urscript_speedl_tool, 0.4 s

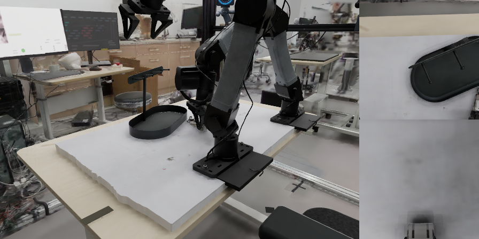R 73 313 802, -7 99 12, -86 0 -51, 16. L -110 9 740, -38 86 35, 69 1 72, 92. Camera 327, 0 34 94, 100 0 0

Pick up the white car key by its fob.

speedl(in_tool([0.019, -0.024, -0.100, 0.01, 0.44, 0.00]), a=5) # right
rq_move(253) # right
speedl(in_tool([0.000, 0.000, 0.000, 0.00, 0.00, 0.00]), a=5) # left
rq_move(0) # left
